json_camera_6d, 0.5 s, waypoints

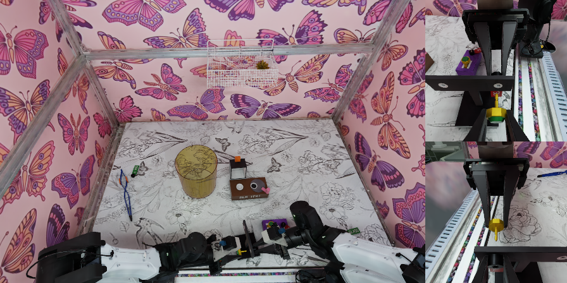R 141 342 736, -92 36 15, -19 -75 64, 15. L 76 353 732, 91 12 40, 18 76 -63, 21. Camera 887, -2 -64 -77
{"right": {"position": [0.141, 0.342, 0.736], "rotation": [-0.348, -0.558, -0.753, -0.189, -0.745, 0.639], "gripper": 0.015}, "left": {"position": [0.076, 0.353, 0.732], "rotation": [0.381, -0.644, -0.664, 0.176, 0.755, -0.631], "gripper": 0.021}}

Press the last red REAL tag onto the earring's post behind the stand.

{"right": {"position": [0.142, 0.345, 0.737], "rotation": [-0.348, -0.559, -0.752, -0.185, -0.746, 0.640], "gripper": 0.009}, "left": {"position": [0.082, 0.355, 0.731], "rotation": [0.371, -0.644, -0.669, 0.181, 0.756, -0.629], "gripper": 0.011}}
